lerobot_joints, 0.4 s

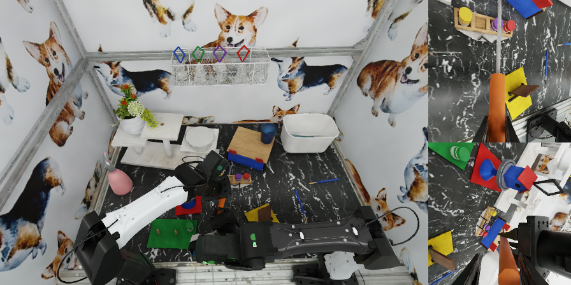R joints 88 94 83 -57 50 -42, 136 50 226, 77 22 -60, 49 40 77, 43. L joints -46 83 71 -47 6 -50, 239 28 182, 28 -44 -86, -3 -89 45, 16. Camera -129 67 884, 65 -1 -76, -3 -100 -1
{"right_j1.pos": 88.5, "right_j2.pos": 93.7, "right_j3.pos": 82.6, "right_j4.pos": -57.1, "right_j5.pos": 49.9, "right_j6.pos": -42.0, "right_grip.pos": 47, "left_j1.pos": -45.9, "left_j2.pos": 83.1, "left_j3.pos": 70.6, "left_j4.pos": -46.6, "left_j5.pos": 6.2, "left_j6.pos": -50.4, "left_grip.pos": 17}

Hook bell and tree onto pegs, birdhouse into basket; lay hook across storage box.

{"right_j1.pos": 86.8, "right_j2.pos": 92.6, "right_j3.pos": 80.8, "right_j4.pos": -52.8, "right_j5.pos": 49.6, "right_j6.pos": -44.7, "right_grip.pos": 46, "left_j1.pos": -45.9, "left_j2.pos": 83.1, "left_j3.pos": 70.6, "left_j4.pos": -46.6, "left_j5.pos": 6.2, "left_j6.pos": -50.4, "left_grip.pos": 0}
